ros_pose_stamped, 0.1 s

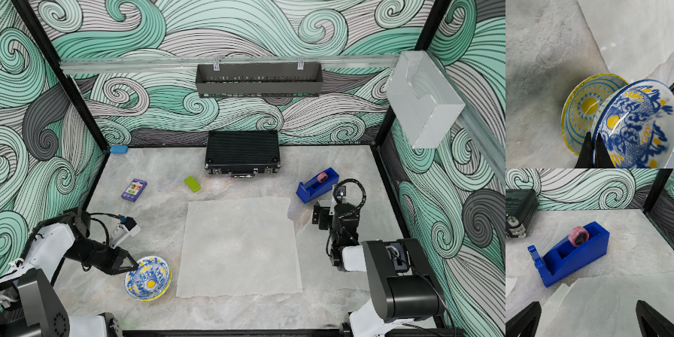R 386 -311 93, 91 -10 -41, -9 -100 4, 93. L 189 286 102, 6 -52 -85, -45 -78 45, 5. Camera -131 -61 896, 65 1 -76, 0 -100 -1
right_pose: {position: {x: 0.3864, y: -0.3113, z: 0.0928}, orientation: {x: 0.839, y: -0.027, z: 0.542, w: 0.040}}
right_gripper: {position: 0.0930}
left_pose: {position: {x: 0.1889, y: 0.2857, z: 0.1020}, orientation: {x: 0.938, y: -0.213, z: 0.089, w: 0.257}}
left_gripper: {position: 0.0053}

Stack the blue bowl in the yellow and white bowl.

left_pose: {position: {x: 0.1998, y: 0.2942, z: 0.0769}, orientation: {x: 0.940, y: -0.220, z: 0.107, w: 0.236}}
left_gripper: {position: 0.0000}
